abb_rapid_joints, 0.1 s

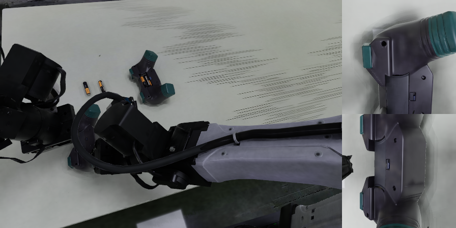R joints 53 96 49 -4 0 57, 248 22 61, 38 51 -77, 5 -84 -53, 37. L joints -35 98 64 -35 7 -39, 301 76 77, 24 -30 -92, 1 -95 31, 12. Camera 56 -9 562, 46 -24 -86, -25 -96 14
T_ROB_R: MoveAbsJ [53.1,96.5,48.9,-3.6,0.4,56.8], vmax, fine, tool0;
T_ROB_R: g_MoveTo 37.2;
T_ROB_L: MoveAbsJ [-34.8,98.1,64.3,-35.3,6.8,-38.8], vmax, fine, tool0;
T_ROB_L: g_MoveTo 12.3;

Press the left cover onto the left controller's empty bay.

T_ROB_R: g_MoveTo 30.5;
T_ROB_L: MoveAbsJ [-34.7,97.2,64.5,-36.0,6.2,-39.1], vmax, fine, tool0;
T_ROB_L: g_MoveTo 11.1;
